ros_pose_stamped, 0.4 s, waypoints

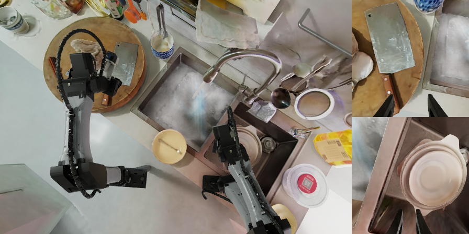R 176 -220 62, 23 -21 -95, -18 -97 17, 19. L 385 261 210, 46 -17 -87, -35 -94 0, 46. Camera 101 -3 952, 20 1 -98, 7 -100 0
right_pose: {position: {x: 0.1756, y: -0.2201, z: 0.0619}, orientation: {x: 0.984, y: -0.081, z: 0.124, w: 0.096}}
right_gripper: {position: 0.0191}
left_pose: {position: {x: 0.3847, y: 0.2614, z: 0.2096}, orientation: {x: 0.952, y: -0.171, z: 0.249, w: 0.045}}
left_gripper: {position: 0.0456}

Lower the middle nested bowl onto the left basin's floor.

right_pose: {position: {x: 0.1990, y: -0.2479, z: -0.0092}, orientation: {x: 0.976, y: -0.169, z: 0.129, w: 0.054}}
right_gripper: {position: 0.0204}
left_pose: {position: {x: 0.3848, y: 0.2615, z: 0.2095}, orientation: {x: 0.952, y: -0.171, z: 0.249, w: 0.045}}
left_gripper: {position: 0.0462}
